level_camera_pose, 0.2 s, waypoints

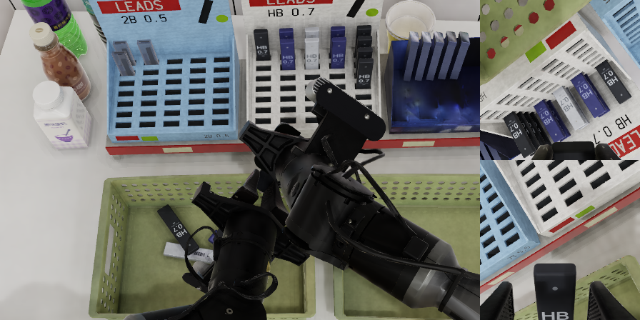R -6 654 342, -14 74 66, 78 49 -39, 34. L -46 703 319, 13 46 88, -79 -49 37, 19. Camera 879, -9 89 45, 99 10 0
R498664335486574566578549461034 L488676330513546588421451537019

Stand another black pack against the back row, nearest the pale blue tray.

R499666336487574566578548461035 L488676330513546588421451537012
